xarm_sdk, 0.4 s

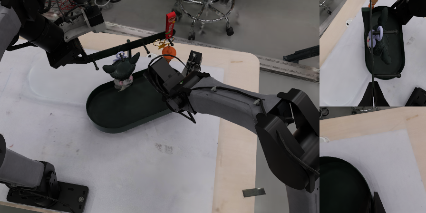R 338 2 53, 58 -9 -81, -16 -99 -1, 7. L 288 252 226, 19 -43 -88, -83 -55 9, 3. Camera -87 7 827, 43 7 -90, 17 -99 0
right.set_servo_cartesian([337.6, 1.9, 53.2, -179.5, -36.2, -9.6])
right.set_gripper_position(60)
left.set_servo_cartesian([288.3, 252.2, 225.6, 173.9, -27.3, -53.5])
left.set_gripper_position(27)

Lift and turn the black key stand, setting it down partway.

right.set_servo_cartesian([323.4, 6.7, 74.9, -180.2, -41.1, -28.7])
right.set_gripper_position(0)
left.set_servo_cartesian([345.8, 269.7, 239.8, 179.8, -30.7, -76.5])
left.set_gripper_position(0)
